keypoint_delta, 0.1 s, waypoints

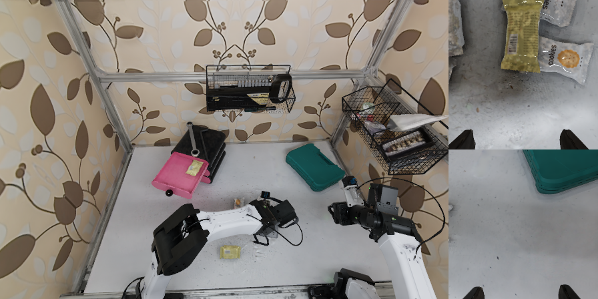R 401 689 378, -8 76 64, 99 0 12, 55. L 133 784 359, 8 91 41, 98 0 -20, 66. Camera 870, 0 72 69, 100 0 0

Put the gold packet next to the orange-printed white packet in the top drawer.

R500499500495502499504501501 L500499502500498500509501500
